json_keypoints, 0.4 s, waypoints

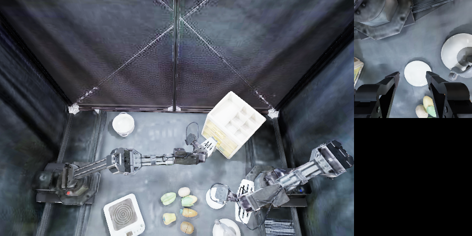R -82 -284 193, 11 -10 -99, -96 26 -13, 42. L 196 -213 53, 51 -52 -69, -49 49 -72, 0. Camera -171 4 1134, 44 -2 -90, 2 -100 3
{"right": {"points": [-95.8, -272.3, 311.6, -52.9, -292.5, 197.1, -111.8, -276.3, 188.8]}, "left": {"points": [135.4, -151.2, 135.9, 191.3, -208.1, 45.7, 201.0, -218.0, 60.1]}}

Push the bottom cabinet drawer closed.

{"right": {"points": [-95.4, -270.6, 312.1, -52.1, -291.9, 198.0, -111.2, -275.4, 189.2]}, "left": {"points": [137.1, -150.3, 139.0, 193.3, -208.2, 49.6, 202.9, -217.9, 64.2]}}
